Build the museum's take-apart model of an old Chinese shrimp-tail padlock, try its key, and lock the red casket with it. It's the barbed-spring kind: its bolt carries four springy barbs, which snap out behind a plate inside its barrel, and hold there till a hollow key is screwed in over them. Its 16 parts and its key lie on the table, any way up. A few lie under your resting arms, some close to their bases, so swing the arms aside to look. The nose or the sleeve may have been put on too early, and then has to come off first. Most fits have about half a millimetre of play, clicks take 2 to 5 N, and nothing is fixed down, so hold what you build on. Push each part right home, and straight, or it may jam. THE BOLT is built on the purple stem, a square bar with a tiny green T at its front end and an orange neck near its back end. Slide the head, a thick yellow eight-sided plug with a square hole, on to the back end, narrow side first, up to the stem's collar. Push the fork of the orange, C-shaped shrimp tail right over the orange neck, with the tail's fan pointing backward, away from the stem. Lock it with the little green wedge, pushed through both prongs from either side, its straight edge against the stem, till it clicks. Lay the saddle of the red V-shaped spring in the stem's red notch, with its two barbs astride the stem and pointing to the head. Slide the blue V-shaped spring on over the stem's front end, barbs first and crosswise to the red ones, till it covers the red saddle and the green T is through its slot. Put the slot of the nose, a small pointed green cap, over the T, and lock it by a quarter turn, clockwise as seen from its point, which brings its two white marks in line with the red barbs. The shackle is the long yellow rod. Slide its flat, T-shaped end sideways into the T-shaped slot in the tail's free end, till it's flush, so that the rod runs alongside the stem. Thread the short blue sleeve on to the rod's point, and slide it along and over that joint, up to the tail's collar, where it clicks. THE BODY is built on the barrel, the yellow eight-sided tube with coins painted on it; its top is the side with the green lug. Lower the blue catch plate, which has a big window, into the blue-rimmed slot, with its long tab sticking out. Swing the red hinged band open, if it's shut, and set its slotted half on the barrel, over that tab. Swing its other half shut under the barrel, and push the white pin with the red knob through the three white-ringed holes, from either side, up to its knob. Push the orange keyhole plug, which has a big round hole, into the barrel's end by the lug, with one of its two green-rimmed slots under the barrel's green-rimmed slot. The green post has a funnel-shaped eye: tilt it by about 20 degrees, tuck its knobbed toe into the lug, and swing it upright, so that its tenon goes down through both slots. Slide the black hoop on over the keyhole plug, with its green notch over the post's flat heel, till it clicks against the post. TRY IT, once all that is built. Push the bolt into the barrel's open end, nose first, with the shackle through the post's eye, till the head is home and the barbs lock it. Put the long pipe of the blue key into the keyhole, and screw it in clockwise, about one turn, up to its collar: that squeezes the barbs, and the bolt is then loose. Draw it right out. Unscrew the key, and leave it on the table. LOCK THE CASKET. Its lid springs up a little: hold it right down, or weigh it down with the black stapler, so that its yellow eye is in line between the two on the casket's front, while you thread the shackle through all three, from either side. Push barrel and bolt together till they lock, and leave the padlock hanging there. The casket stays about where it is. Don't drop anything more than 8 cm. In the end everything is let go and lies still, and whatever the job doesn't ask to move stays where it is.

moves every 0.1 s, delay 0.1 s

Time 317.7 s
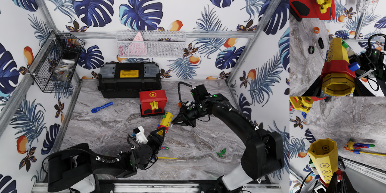C551 R533678351428570499564565458010 L520678341557512581507401509048

R492488498503499505491 L502503498497501499490
R493489498504498505491 L501502498
R493489498505498504491 L501501498
R494490498505498504491
